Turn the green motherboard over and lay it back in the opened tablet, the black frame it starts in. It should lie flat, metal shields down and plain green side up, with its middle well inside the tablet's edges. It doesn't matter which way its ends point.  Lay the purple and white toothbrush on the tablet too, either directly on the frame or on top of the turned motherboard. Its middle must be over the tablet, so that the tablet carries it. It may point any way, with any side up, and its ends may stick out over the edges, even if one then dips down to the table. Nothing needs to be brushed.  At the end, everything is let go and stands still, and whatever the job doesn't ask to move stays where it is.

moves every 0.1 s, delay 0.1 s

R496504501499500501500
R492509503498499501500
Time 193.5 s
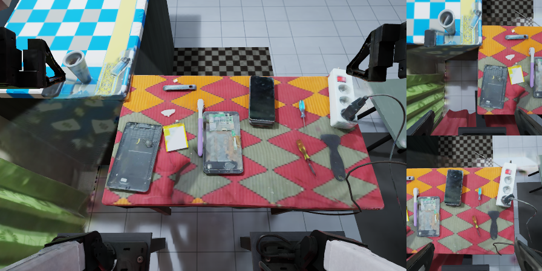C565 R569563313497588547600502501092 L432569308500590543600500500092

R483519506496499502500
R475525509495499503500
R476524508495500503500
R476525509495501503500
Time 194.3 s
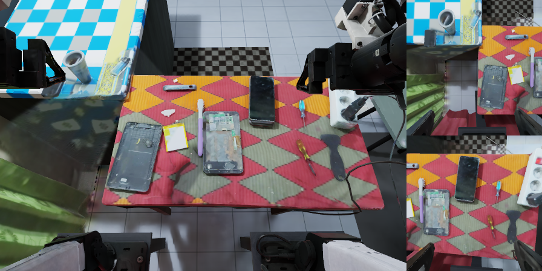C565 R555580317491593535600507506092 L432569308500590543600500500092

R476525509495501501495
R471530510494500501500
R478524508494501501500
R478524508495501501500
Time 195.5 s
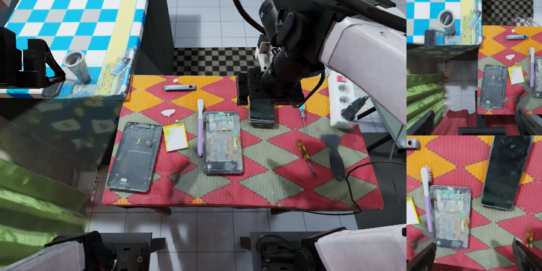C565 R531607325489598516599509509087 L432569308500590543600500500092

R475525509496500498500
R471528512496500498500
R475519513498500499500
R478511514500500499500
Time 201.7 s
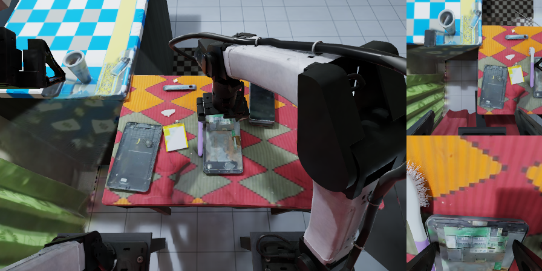C565 R512637330499600498599501511087 L432569308500590543600500500092

R503503495497500499466
R501503496498500500484
R500503498498500500484
R501503497498500500484
R500503498
R500503498
R500501498 L501500500
R500500498499500501490 L502501500501500499500
R499494500501500502490 L506503501503498495500
R499489501502500502490 L510505502505497492500
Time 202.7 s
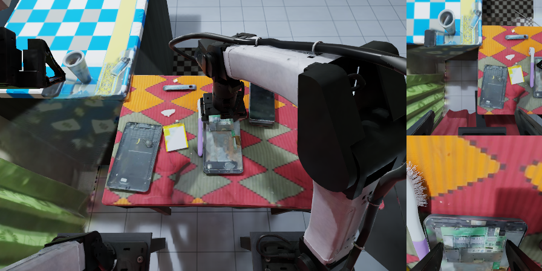C565 R513637330500600498599500511071 L432569308500590543600500500092

R497480502505500504490 L518508502508495486500
R496471503507500506490 L524508502511494481500
R495465505511499510490 L529510501511494477500
R493459510515499514490 L532511500510495475500
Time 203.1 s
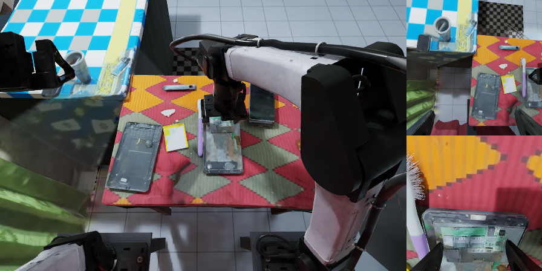C565 R513637327498600496599502511071 L435571311507585553599489505092

R491455513519498519490 L534512501508496473500
R491454515520497522490 L535512501507497472500
R492456512520495523490 L536512501506498471500
R491457509520493523490 L536512500506500471500
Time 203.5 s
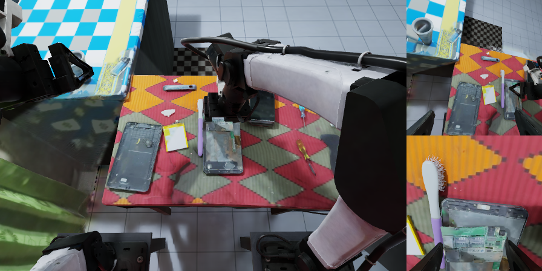C565 R512631328482598508598518511071 L443574313521574564594467507092

R491458507520491522490 L537512500504501470500
R490457507521491522490 L538512499503503470500
R490457508523490521490 L538512499501504470500
R490457506523490521490 L538513498500506470500
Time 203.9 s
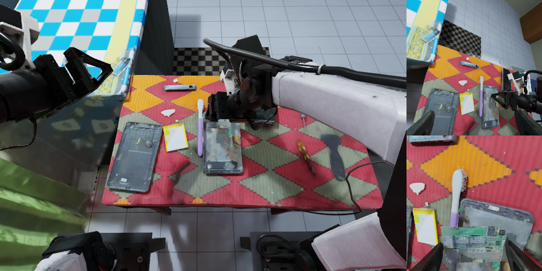C565 R510626328460589521591536520071 L452577315538559571582443503092

R491456505523489520490 L537513497499507470493
R491456505524489519490 L537514496497509470493
R491456505525488518490 L538514495495511470495
R492456504525488517490 L538514495494512471500
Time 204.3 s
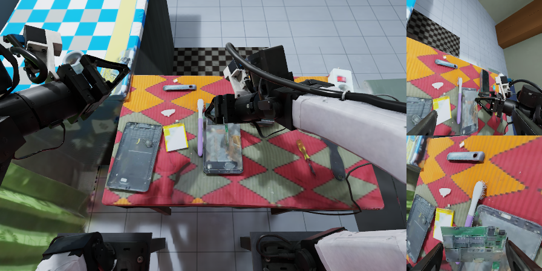C565 R508620328442574532581548534071 L461580318556543571565424495085

R492456503526487516490 L538517495491514472500
R493456503527487515490 L537520494489515473500
R493456501527487513490 L536520494487517474500
R493457501527487513490 L536521493486518475500
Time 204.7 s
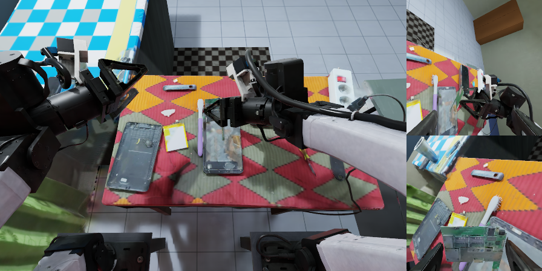C565 R506614328427556539568552552071 L471582320572525564543411487085

R493456501528487512490 L536522493485520477500
R494457500528487511490 L536523492483521479500
R495460499528487509490 L535523491481522481500
R496464499527488508490 L532522490481521484500
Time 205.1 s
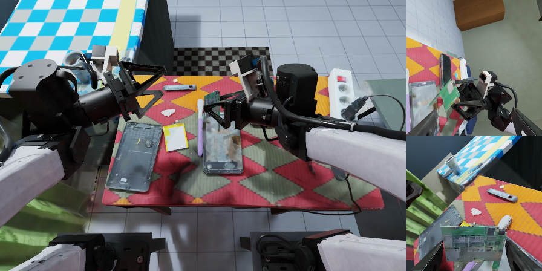C565 R504606328416536541554545571071 L481586321587511549520403485085

R497472500520491505490 L524518489483517489500
R497476499518491504490 L520516490485515491500
R497474501520492504490 L519510492489514492500
R498474502521493504490 L517510494490513494500
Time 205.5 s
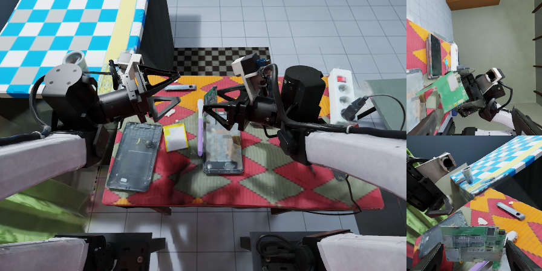C565 R503601326410523538544534583071 L488590321594504534507400493085

R499475501520493503490 L514508495490511495500
R499475501520493503490 L511501497495509496500
R499474502521493503490 L509499498496507497500
R499476501521493502490 L507500498496506499500
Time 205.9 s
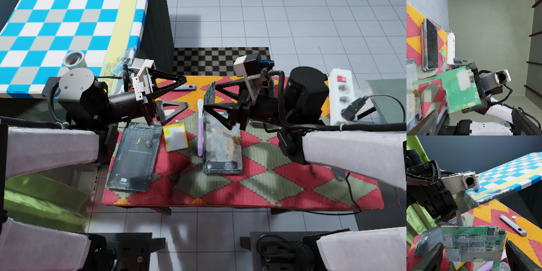C565 R502596325407514534536522591071 L491593320597502526502400500085

R499477501520493502490 L505499498498504499500
R499477502518495501490 L504498498500504499500
R500479503515496501490 L504498498500503500500
R500477505515498501490 L504500498499503500500
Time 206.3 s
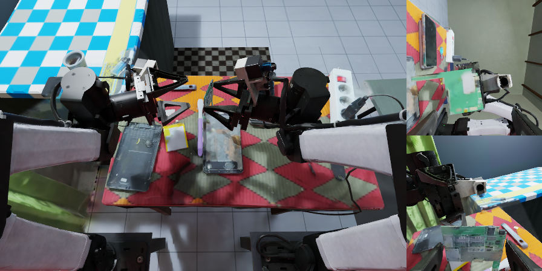C565 R501595323404508528529512595071 L492593320597501524501400502085

R501478507513499501490 L503498499
R501479507511500501490 L501497499
R501479508511501501490 L500498500
R501478509511501501490
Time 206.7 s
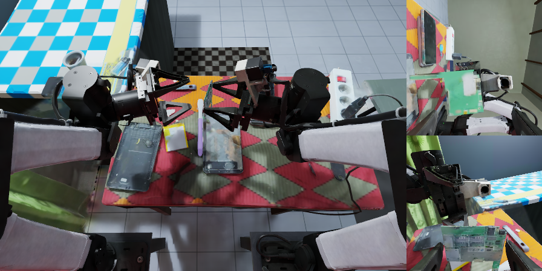C565 R501594322404507526526509596071 L493593319598501521501400503085

R501479509510502501490
R501480509509502501490
R500483507507501501490
R501487505505501501490
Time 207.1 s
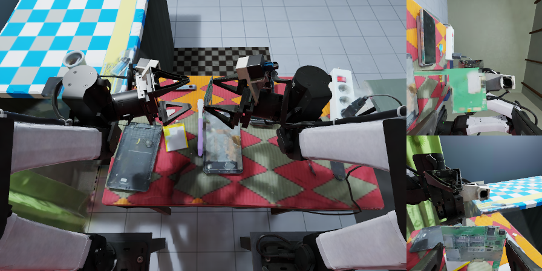C565 R501592323404505526526504596071 L493593319598501521501400503084

R501490503504501500490
R500494501
R500495501
hold
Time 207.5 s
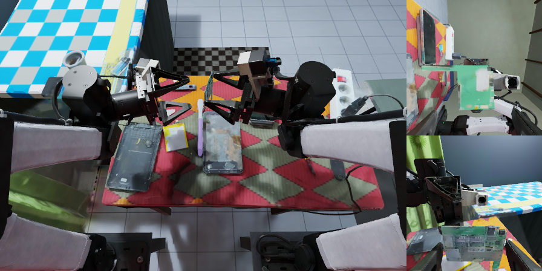C565 R501589324404504527527500596071 L493593319598501521501400503084

hold
hold
hold
hold
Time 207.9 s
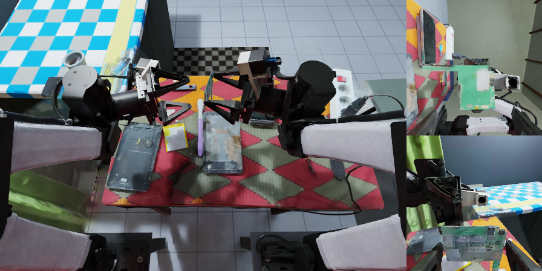C565 R501589324404504527527500596071 L493593319598501521501400503084

L502500501
L504500501
L510499502
L515499503
L517499505
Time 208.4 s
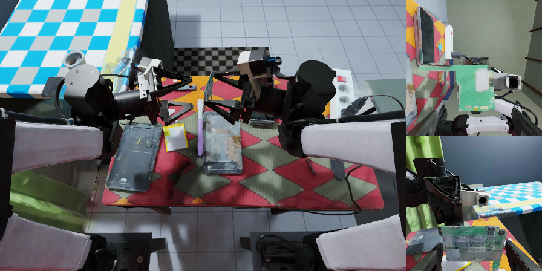C565 R501589324404504527527500596071 L495592319598501519501400502084

L515501507
L512502507498497500500
L510503507498497500500
L509503507498497500500
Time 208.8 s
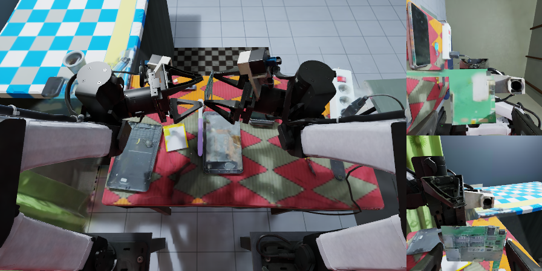C565 R501589324404504527527500596071 L500591319598501518500400501084

L509503506498497500500
L507502505498497500500
L507502505
L506502506
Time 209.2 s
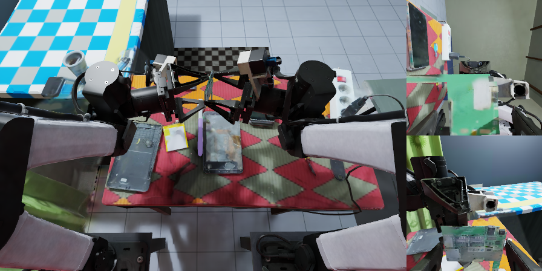C565 R501589324404504527527500596071 L503591320598501519500400501084

L505502505
L503502504
L502503503
L501503503
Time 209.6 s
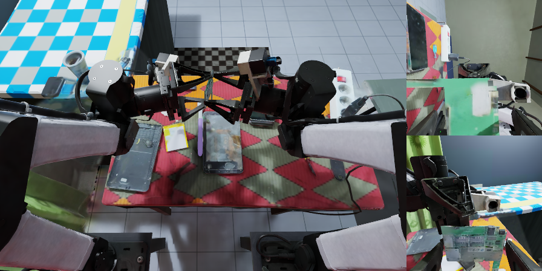C565 R501589324404504527527500596071 L504591321598500520500400500084

L501503502
L500502502
L500502501
L500501501499500500460
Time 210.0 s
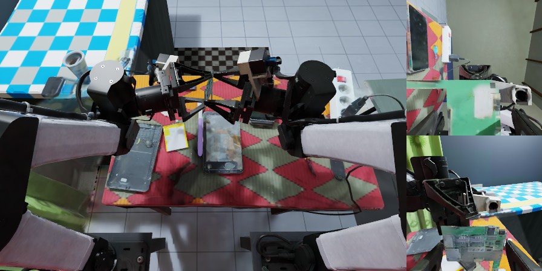C565 R501589324404504527527500596071 L504592321598501521500400502084

L500501500500500500460
L500500500500500500477
L500500500500500500484
L500500500500500500484
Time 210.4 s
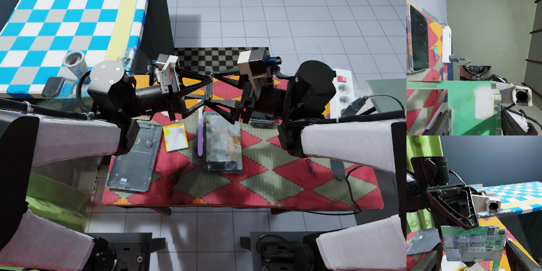C565 R501589324404504527527500596071 L504592322598501521500400503057

L500500500500500500484
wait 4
R500500500500500500521
R500500500500500500521
R500501500500500500515
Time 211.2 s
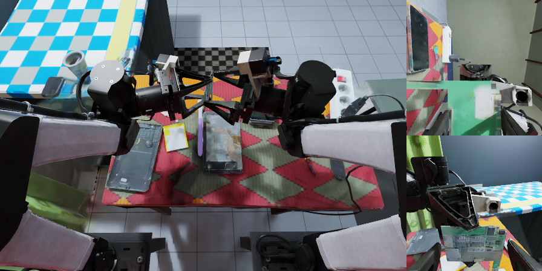C565 R501589324404504527527500596083 L504592322598501521500400503057

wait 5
R501501499
hold
R507501497
R513501495
R523500492499502500500
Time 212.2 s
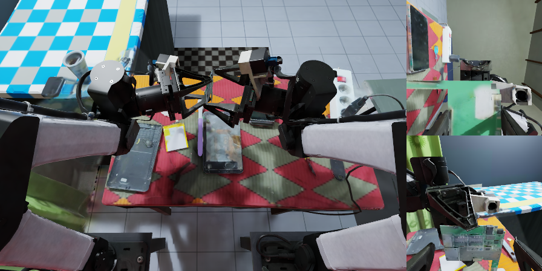C565 R503588325404504528528500596090 L504592322598501521500400503057

R528500485497502500500
R530502481494505499500 L501501499501500501490
R529503479491508498500 L501502499503500502490
R528501479490513496500 L502505497508499505490
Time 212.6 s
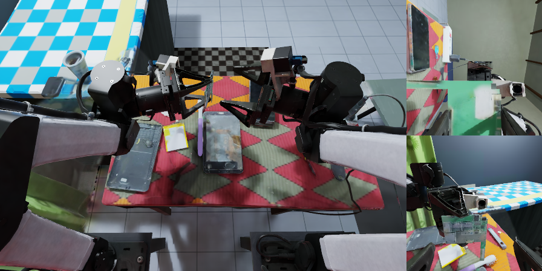C565 R513586324407505535536502593090 L504593322598502521501400504057

R528498481491516495500 L502506496513499508490
R529497485492519494500 L503507494520498512490
R531499489491521492500 L503504492527498514490
R531502491490522491500 L503502491531500515490
